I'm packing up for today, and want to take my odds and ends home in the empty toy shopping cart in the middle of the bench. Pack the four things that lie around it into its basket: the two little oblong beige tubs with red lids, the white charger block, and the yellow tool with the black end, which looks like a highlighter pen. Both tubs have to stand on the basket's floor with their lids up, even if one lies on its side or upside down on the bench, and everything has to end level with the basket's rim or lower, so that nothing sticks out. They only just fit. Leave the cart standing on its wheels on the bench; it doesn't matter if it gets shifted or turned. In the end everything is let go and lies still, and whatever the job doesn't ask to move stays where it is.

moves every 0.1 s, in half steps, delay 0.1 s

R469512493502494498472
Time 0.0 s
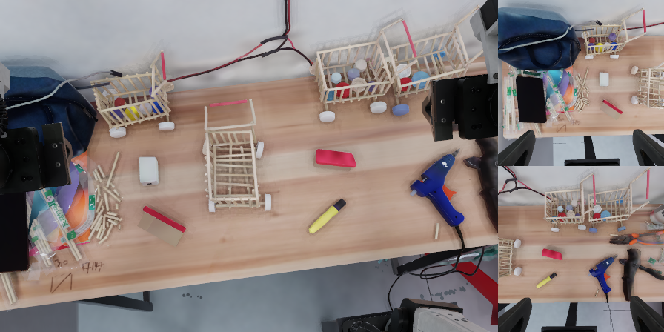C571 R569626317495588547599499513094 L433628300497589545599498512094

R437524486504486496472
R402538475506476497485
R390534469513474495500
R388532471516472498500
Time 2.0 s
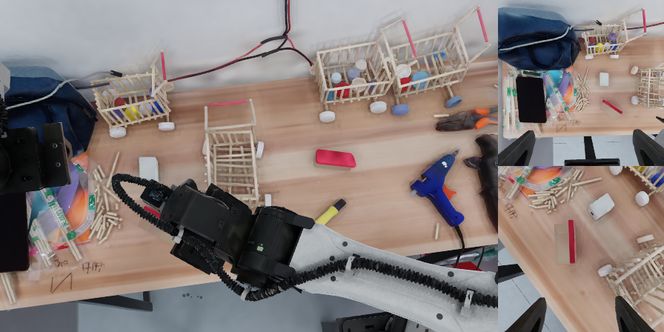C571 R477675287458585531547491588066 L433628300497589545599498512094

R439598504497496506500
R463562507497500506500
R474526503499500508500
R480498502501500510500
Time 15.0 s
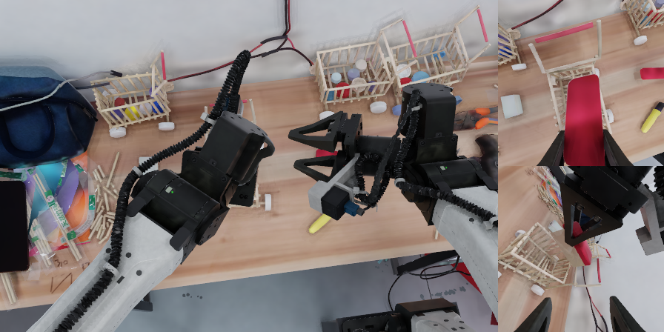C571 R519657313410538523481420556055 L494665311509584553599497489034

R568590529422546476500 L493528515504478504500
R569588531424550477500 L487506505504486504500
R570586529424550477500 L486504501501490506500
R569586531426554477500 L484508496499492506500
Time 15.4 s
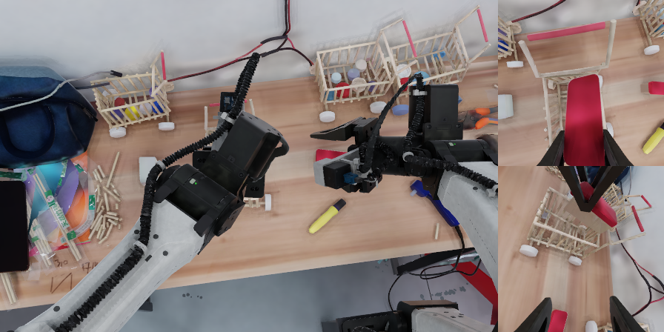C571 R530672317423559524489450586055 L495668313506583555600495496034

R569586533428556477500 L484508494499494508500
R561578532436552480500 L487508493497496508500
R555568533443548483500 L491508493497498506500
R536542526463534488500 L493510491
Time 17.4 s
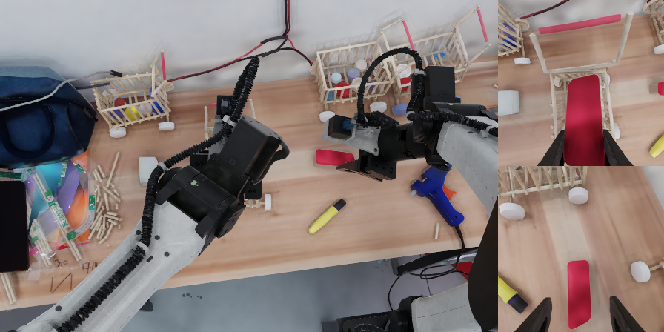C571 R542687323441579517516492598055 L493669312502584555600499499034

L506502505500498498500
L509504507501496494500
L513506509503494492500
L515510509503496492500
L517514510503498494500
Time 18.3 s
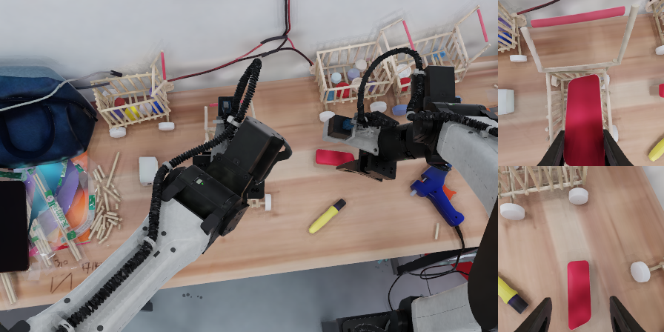C571 R542687323441579517516492598055 L494672313502584554600498501034

L517518510505500492500
L517516512505500490500
L515516509505500490500
L515518509503500490500
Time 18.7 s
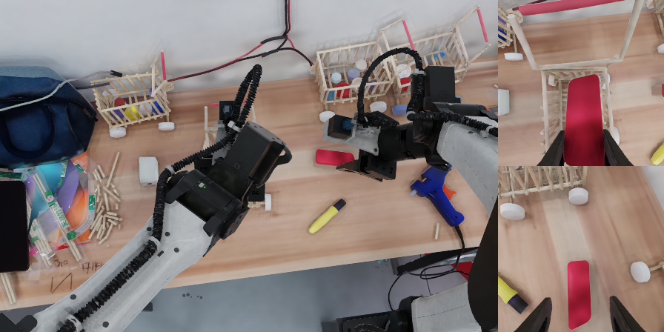C571 R542687323441579517516492598055 L495674313502584555600497500034

L517518510503500488500
L517518510503500488500
L517520510503500486500
L517520510503500486500
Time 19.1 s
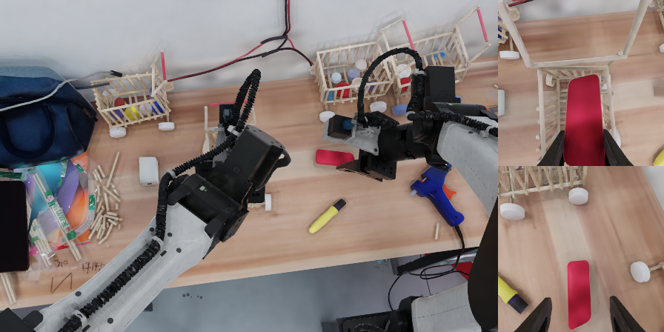C571 R542687323441579517516492598055 L495677313503583556600496501034

L517518510503500486500
L517516512501500486500
L519516512501500486500
L517516512501502486500
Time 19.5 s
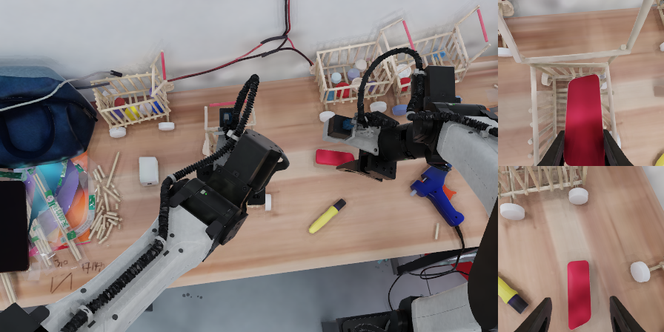C571 R542687323441579517516492598055 L496679313505583556600493500034

L513520511501500488500
L513520513503500488500
L513518515503500490500
L511518513503500490500
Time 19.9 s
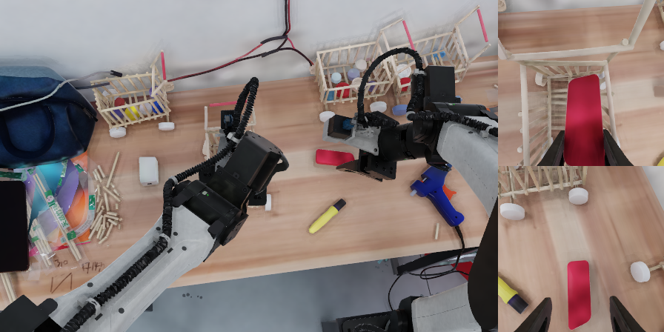C571 R542687323441579517516492598055 L496682313507583556600492500034

L509518513501500490500
L507518511501500492500
L507514511501500492500
L509510509501500492500
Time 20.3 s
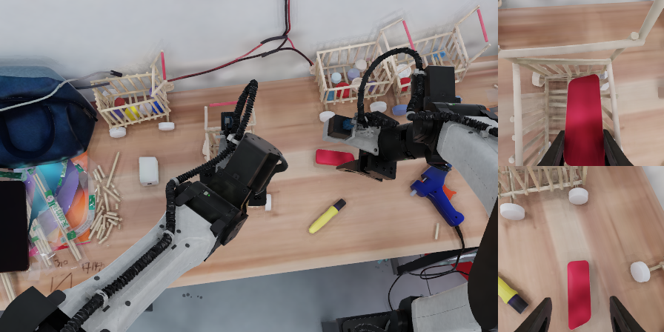C571 R542687323441579517516492598055 L496684314507583556600492500034

L509506509501500492500
L507504509501500492500
L507504509501500492500
L507504509501500492500
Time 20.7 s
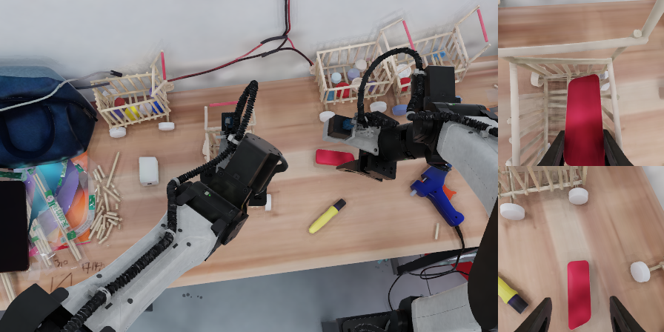C571 R542687323441579517516492598055 L497684314507583556600491500034

L507504507501500494500
L506502503
L504500500
hold
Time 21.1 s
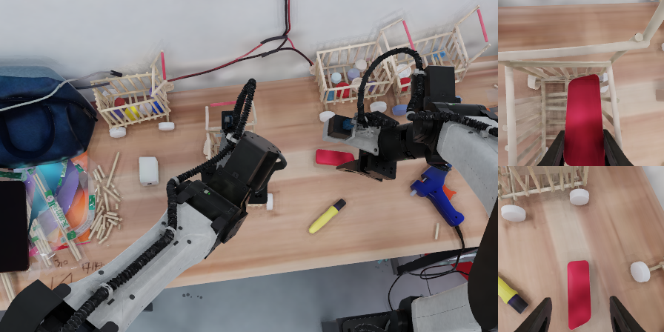C571 R542687323441579517516492598055 L498685315509582556599489500034

hold
hold
L496500500500500500514
L492500499500500500505
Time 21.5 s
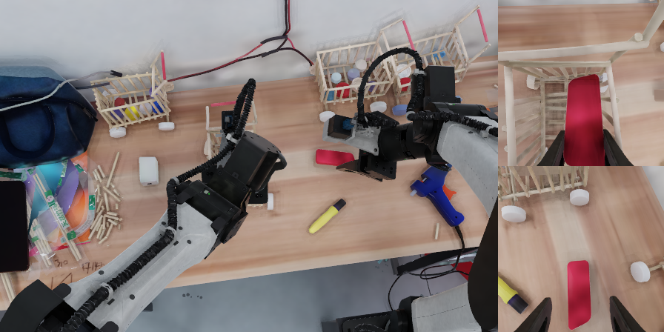C571 R542687323441579517516492598055 L498685315510582556599488500038

L494500499
L496498498
L498496498
L498496498
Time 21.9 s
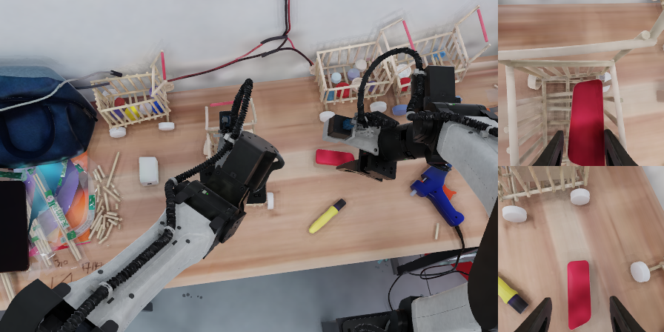C571 R542687323441579517516492598055 L497685315509582556599488501039

L495480489
L490462481498500502500
L490442477500500502500
L492424477502502500500
L497436486
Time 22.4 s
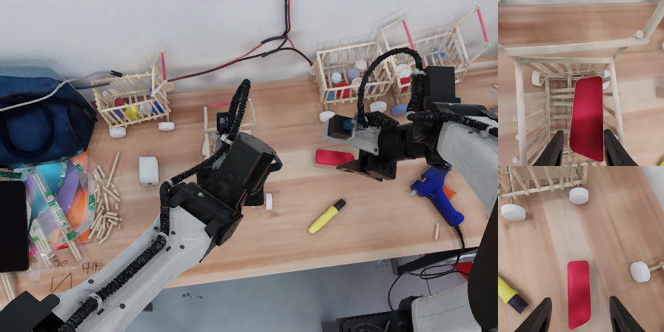C571 R542687323441579517516492598055 L495682313509583555599488501039

L501452494
L501470494
L500478496
L502474498
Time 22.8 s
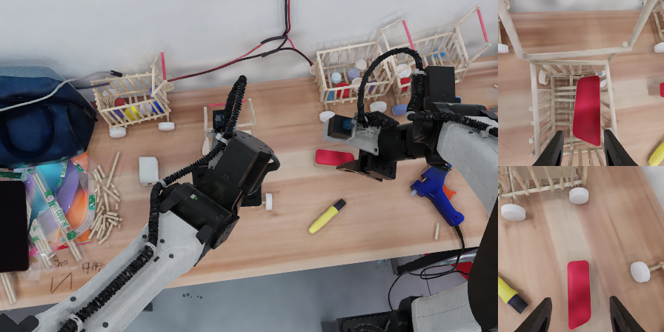C571 R542687323441579517516491598055 L495679312509583555599488501039

L504474500
L504474500
L504482500
L502490498
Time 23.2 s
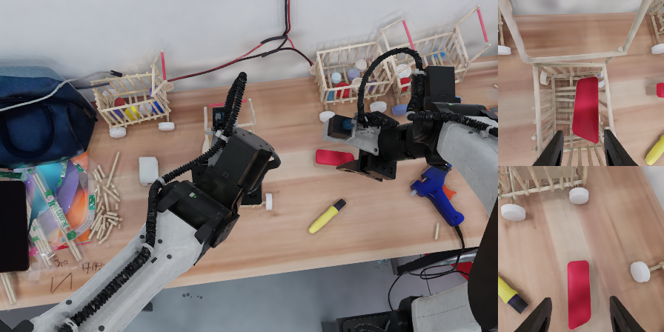C571 R542687323441579517516491598055 L495676312510582556599488501039

hold
hold
hold
hold
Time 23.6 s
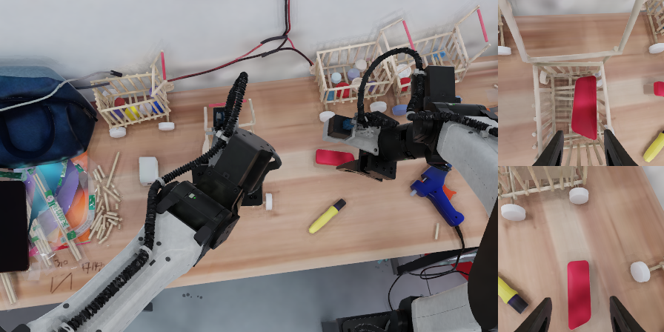C571 R542687323441579517516491598055 L495676312510582556599488500039

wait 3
R498524498494498501500 L493506493490490495495
R494548497486494501500 L486514483479484490495
R492552497484494500500 L480522478472486495490
R490542501488494501500 L479532472468494501490
R491514507 L478542474467498507490
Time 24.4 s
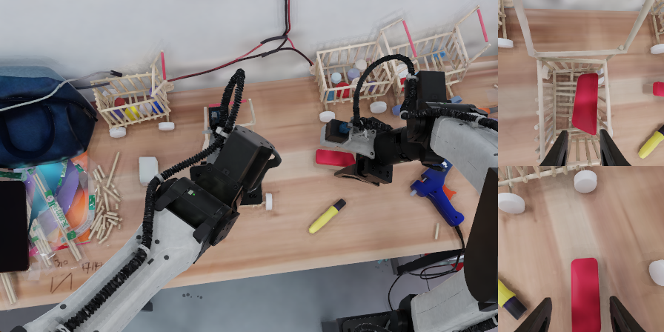C571 R542695321440580509515500599055 L494675310509585551599486506026

R493500511 L480550476467500509490
R493496511 L486558481469500509490
R493496511 L488560483473500509490
R493496511502496500495 L493556487479500506492
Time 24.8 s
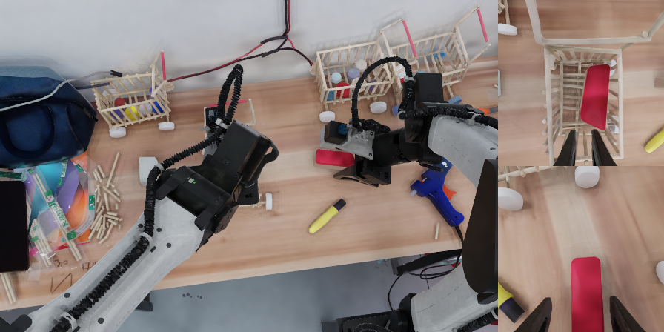C571 R542696322440580509515500599055 L492678309505590543599491508012

R493496509502496500495 L495552489484500502494
R493496505500498500490 L501546490486500501500
R494498499498498500490 L507544491488500501500
R498500498498500500490 L511542495490500501500
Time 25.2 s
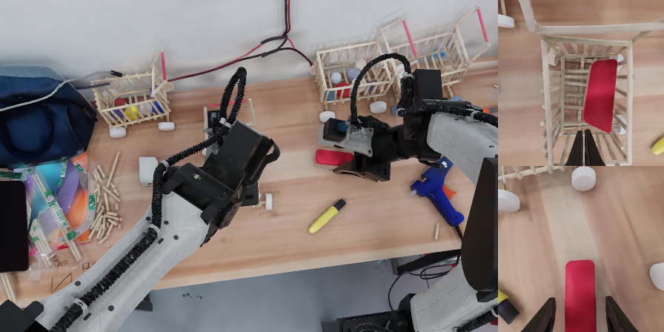C571 R541695323440580509513499599043 L492681308504591541599492508002

R500500498498500500490 L512538499492500501500
R500500496498500500490 L516534504494500499500
R500500496498500500490 L517528508
R500500496498500500490 L513524509
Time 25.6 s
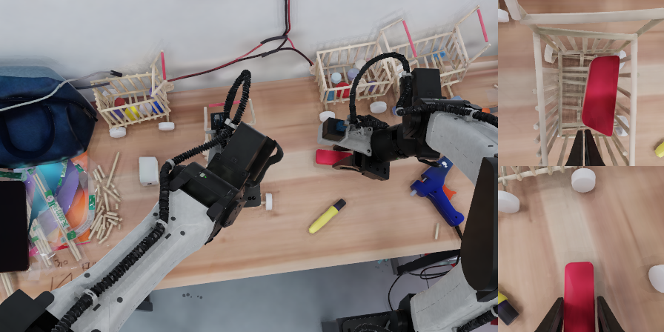C571 R541695324440580509513499599028 L493683308503592539599493508002

R500500496498500500490 L511522509
R500500496498500500490 L504512500
R500500496498500500495 L499502492494498501500
R500500498498500500495 L497484490498498502500
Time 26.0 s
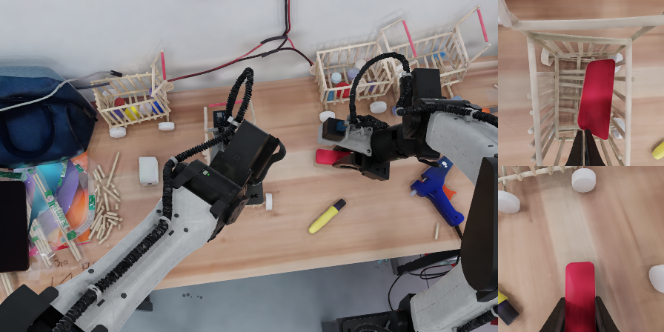C571 R541695323440580509513499599027 L494682309504592540599492508002

R500500498498500500495 L495464487500498502500
R500500500500500500505 L493454489504498502500
L493450493508498503500
L490470495506498505500
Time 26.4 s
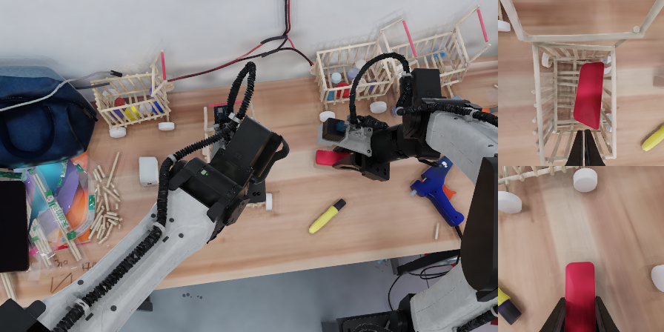C571 R541695323440580508513500599027 L495674309506590544599490507002

L489494493499498506500
L487508493495496506500
L489510493495496506500
L490508495498498504500
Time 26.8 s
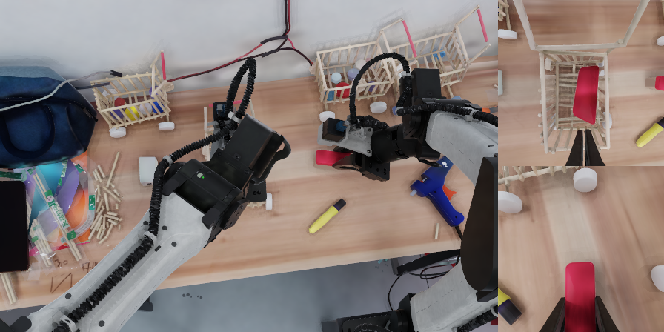C571 R541695323440580508513500599027 L495673309505589545599491507002

L490508495
L492508497
L492508495
L494508495
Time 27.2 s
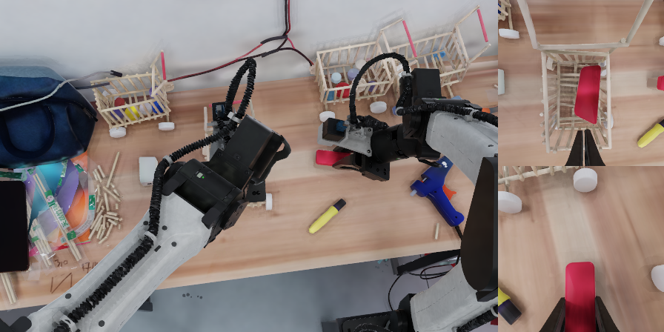C571 R541695323440580508513500599027 L495673309504589545599492508002

L494508495
L494508495
L496506496
L496506496
L496506498
L496504498
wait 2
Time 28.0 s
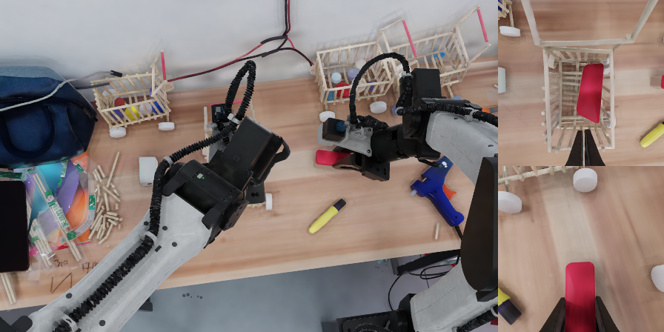C571 R541695323440580508513500599027 L494673308503590544599492508002

hold
hold
R502474502508504499500 L478502478513486493540
R502446504518508498500 L456504454524472484540
R486414499518530498500 L432510429529458471540
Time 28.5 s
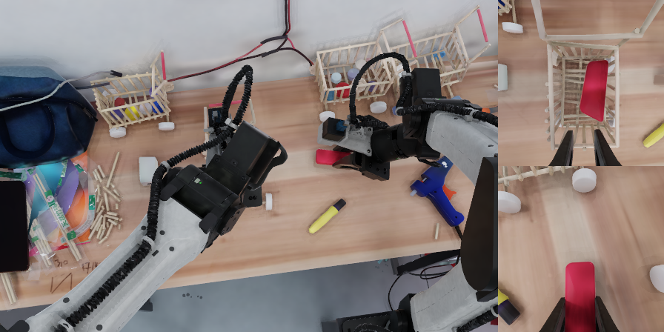C571 R541694323440580510514497599027 L489676303501589545599492513041

R469394493516552496500 L433506427534450457536
R445398483508572497500 L437514442525442444527
R435412482498586500500 L442522452514438437509
R435430486492598503500 L445518487496430435500
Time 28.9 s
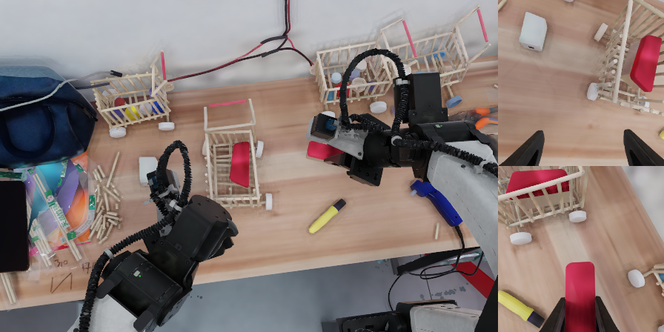C571 R532677318447579529533488594027 L475680288504583556589471536077

R438438492491606505500 L449514507482428434500
R438444498493610507500 L454510540470428439500
R439444504499614510500 L458510558461432444500
R434440520505616513500 L468508581455434447500
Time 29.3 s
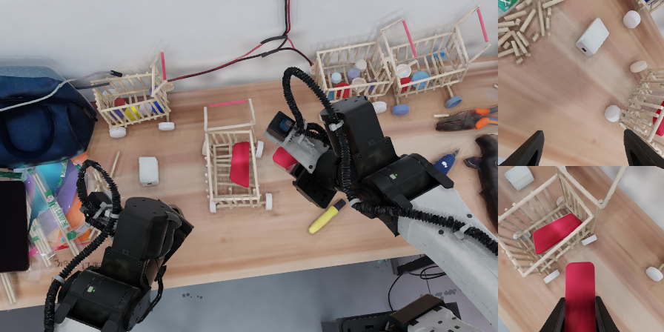C571 R516672311461583540565494576027 L461684291502588548554459573077

R429438531509618513500 L473504596457434448500
R428466539507616513500 L479506598459434448500
R432488542505614511500 L481510595457430450500
R437502544507602509500 L483512593460436458500
